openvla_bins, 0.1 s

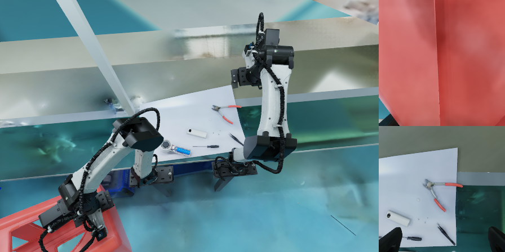R 224 -179 694, -5 1 100, 99 -10 5, 94. L -358 329 664, -18 58 79, -81 37 -45, 81. Camera 1510, -2 -47 -88

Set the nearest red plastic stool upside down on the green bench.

128 128 128 128 128 128 255 125 112 116 116 119 132 110
